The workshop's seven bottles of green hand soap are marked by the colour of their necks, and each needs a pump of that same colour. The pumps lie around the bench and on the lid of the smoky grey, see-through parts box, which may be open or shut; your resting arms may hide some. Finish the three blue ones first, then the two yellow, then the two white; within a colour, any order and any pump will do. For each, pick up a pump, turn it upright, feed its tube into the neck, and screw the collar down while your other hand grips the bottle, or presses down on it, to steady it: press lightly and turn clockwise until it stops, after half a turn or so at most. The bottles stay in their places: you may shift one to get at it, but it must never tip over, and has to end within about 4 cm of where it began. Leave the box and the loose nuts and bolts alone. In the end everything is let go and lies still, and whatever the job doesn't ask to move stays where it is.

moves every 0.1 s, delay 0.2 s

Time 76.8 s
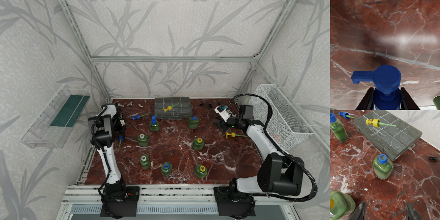C551 R579671371440559554564496576047 L428712359509595470600492506031

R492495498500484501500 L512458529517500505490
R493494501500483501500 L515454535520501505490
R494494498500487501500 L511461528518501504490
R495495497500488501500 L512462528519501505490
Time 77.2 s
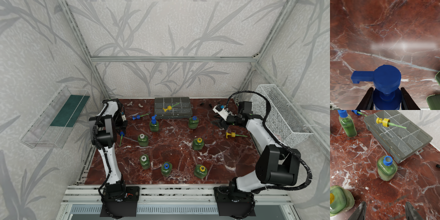C551 R578672373435560546554494584047 L431706365506597478600495504031

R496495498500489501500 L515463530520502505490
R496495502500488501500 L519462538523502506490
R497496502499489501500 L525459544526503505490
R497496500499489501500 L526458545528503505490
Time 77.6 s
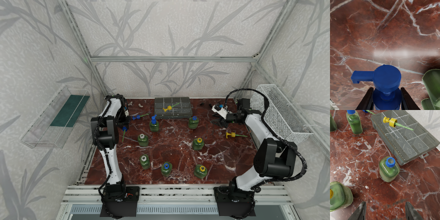C551 R577673375431561539544493589047 L437700373501599490600499499031

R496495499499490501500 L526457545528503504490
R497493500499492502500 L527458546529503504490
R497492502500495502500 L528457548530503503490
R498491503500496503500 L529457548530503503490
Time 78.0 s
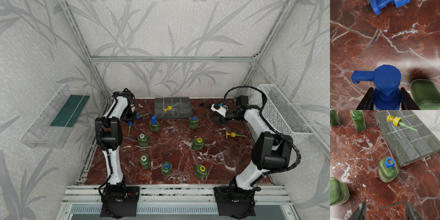C551 R577673377430563534537492593047 L446695382497600506600503493031

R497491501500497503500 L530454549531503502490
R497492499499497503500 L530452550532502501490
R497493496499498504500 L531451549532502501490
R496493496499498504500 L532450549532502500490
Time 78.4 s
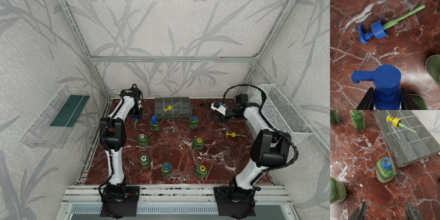C551 R577673379430563533535490593047 L456692391495597522599508487031

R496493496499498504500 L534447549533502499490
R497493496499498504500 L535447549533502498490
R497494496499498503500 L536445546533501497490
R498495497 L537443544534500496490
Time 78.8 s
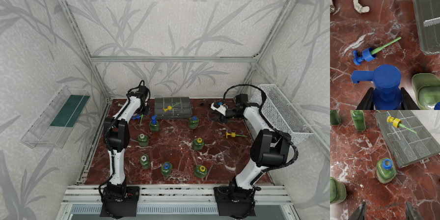C551 R577672379429562532535491593047 L466689400495592539598512484031

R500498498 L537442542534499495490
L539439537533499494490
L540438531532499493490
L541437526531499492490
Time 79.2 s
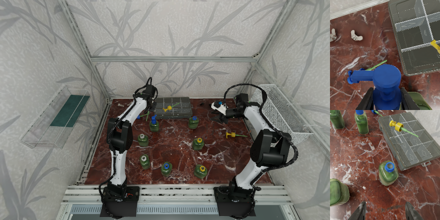C551 R576671378427561531534492594047 L477684407497585553597515483032

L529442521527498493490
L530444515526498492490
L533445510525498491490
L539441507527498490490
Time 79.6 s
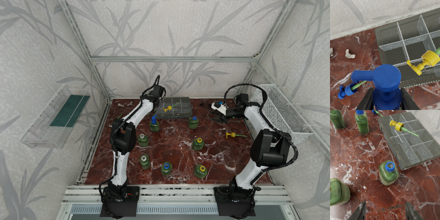C551 R577671378427561531534493594047 L490679411500575566597516482031

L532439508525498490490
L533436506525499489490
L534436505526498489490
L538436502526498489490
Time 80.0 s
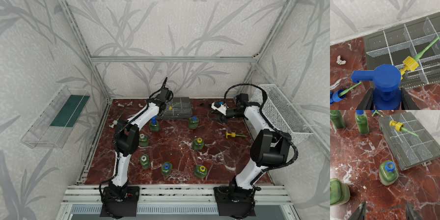C551 R577671378427561531534493594047 L502678410503569572597516481031

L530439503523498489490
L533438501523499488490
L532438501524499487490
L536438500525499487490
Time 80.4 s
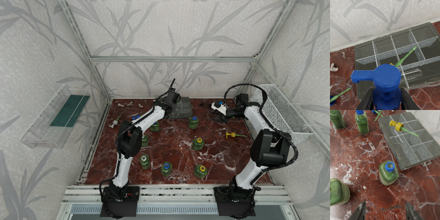C551 R577671378427561531534493594047 L513674408506562578597515480031

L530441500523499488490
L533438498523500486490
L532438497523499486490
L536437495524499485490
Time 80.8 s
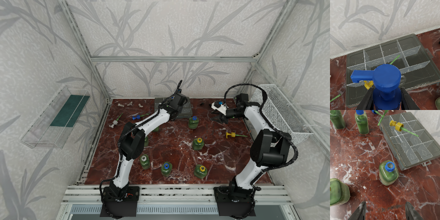C551 R577671378427561531534493594047 L523670405510553584597515479032

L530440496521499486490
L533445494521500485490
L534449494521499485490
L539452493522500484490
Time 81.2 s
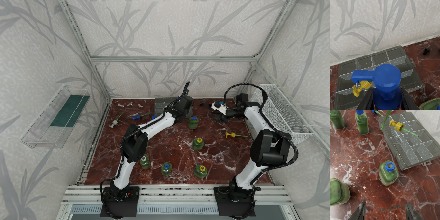C551 R577671378427561531534493594047 L534664402515543589597512478031

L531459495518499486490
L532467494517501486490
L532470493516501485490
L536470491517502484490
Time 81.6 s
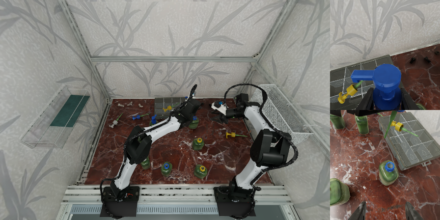C551 R577671378427561531534492594047 L545661398520533592597509476031

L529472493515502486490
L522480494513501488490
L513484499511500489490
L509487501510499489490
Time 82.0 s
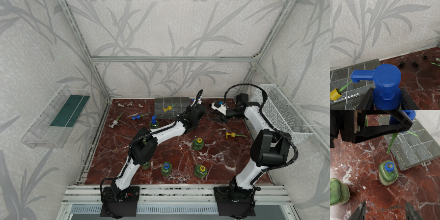C551 R577671378427561531534492594047 L554662395524526593596506473031

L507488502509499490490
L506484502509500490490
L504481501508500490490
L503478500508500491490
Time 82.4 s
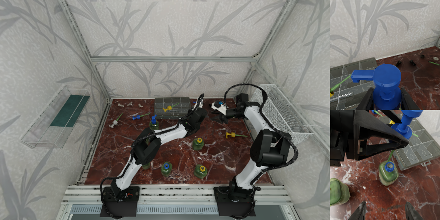C551 R577671378427561531534492594047 L556668395525524594596505473032

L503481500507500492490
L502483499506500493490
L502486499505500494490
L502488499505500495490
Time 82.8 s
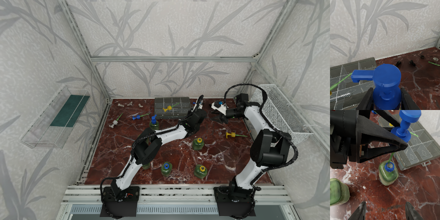C551 R577671378427561531534492594047 L556668395525523594596504473032

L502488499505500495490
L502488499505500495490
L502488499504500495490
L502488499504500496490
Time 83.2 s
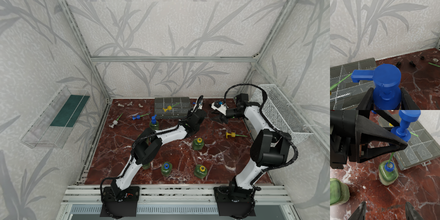C551 R577671378427561531534492594047 L556668395525522594596503474032

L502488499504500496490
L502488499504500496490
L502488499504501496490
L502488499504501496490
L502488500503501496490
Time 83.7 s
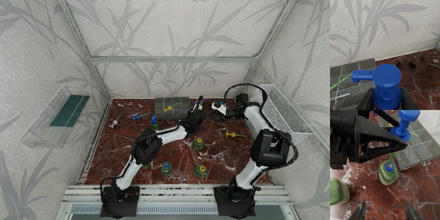C551 R577671378427561531534492594047 L556668395525521595596503474032

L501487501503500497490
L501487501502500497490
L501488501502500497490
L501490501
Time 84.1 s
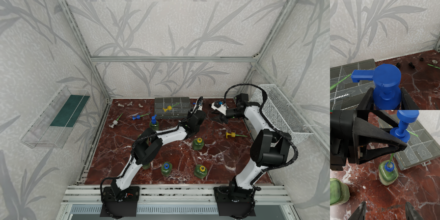C551 R577671378427561531534492594047 L556668394525519595596502474032

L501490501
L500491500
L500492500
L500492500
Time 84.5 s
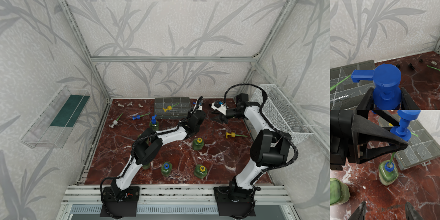C551 R577671378427561531534492594047 L556667394526518595596502474032

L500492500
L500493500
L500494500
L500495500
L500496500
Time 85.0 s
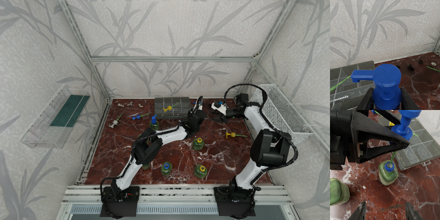C551 R577671378427561531534492594047 L557666395526518595596501474032

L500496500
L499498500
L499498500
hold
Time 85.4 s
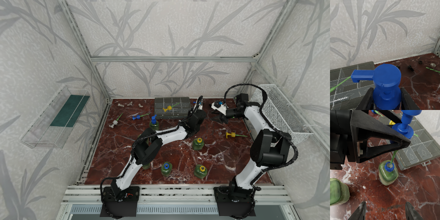C551 R577671378427561531534492594047 L557666395526517595596501474032

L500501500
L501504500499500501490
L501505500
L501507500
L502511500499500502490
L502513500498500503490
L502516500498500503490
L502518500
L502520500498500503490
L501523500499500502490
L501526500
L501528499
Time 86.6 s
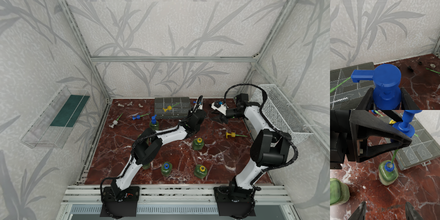C551 R577671378427561531534492594047 L557665395526517595596500474032

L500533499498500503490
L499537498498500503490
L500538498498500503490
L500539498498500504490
